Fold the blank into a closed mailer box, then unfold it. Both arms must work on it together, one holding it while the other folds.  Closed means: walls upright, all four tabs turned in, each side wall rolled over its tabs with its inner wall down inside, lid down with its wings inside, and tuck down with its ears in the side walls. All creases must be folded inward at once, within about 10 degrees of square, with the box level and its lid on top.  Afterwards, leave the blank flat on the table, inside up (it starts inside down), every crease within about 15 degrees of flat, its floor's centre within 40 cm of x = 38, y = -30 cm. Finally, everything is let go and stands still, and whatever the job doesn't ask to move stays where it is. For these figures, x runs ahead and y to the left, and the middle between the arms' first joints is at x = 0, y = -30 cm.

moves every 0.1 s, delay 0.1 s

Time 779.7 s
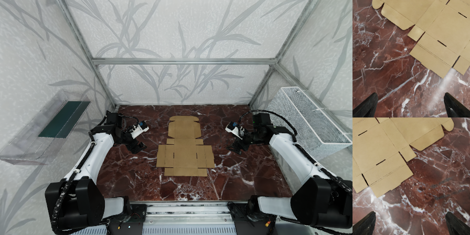C550 R575662340454583531557501582090 L452660341546582533559500419090

R502499504 L500503498
R500499503 L500503498
R500499504 L500503498
R500499504 L500503498
R500499505 L501503498
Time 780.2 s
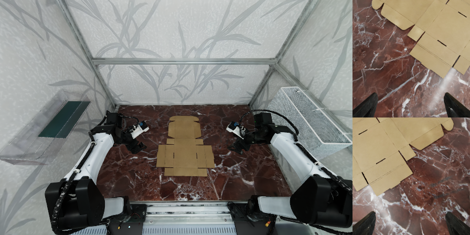C550 R576661340453583531556501583090 L452660341546582533558501419090

R500499505 L501503498
R500499505 L500503498
R500499505 L500502499
R500499505 L500502499
R500500504 L500502499
R500500503 L500502499
L500502499
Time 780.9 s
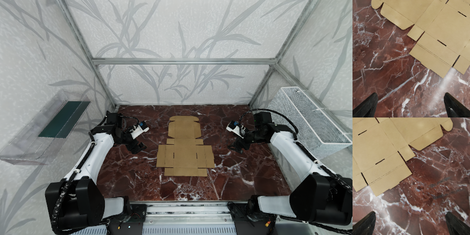C550 R576661341453583530556501583090 L452660340546582533558500419090

hold
hold
hold
hold
hold
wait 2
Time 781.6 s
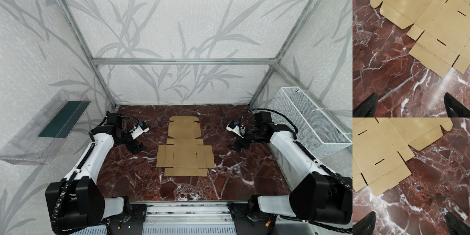C550 R576661342453583530556501583090 L453661340546583533558500419090

hold
hold
hold
hold
hold
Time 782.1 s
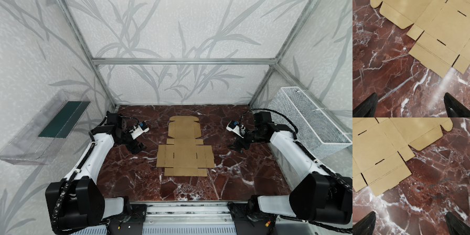C550 R576661342453583530556501583090 L453661340546583533558500419090

hold
hold
hold
hold
hold
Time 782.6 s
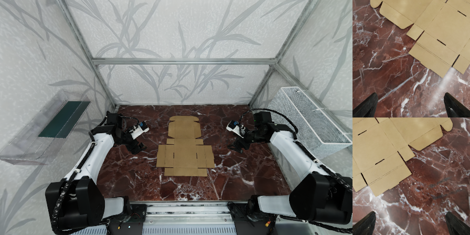C550 R576661342453583530556501583090 L453661340546583533558500419090

done
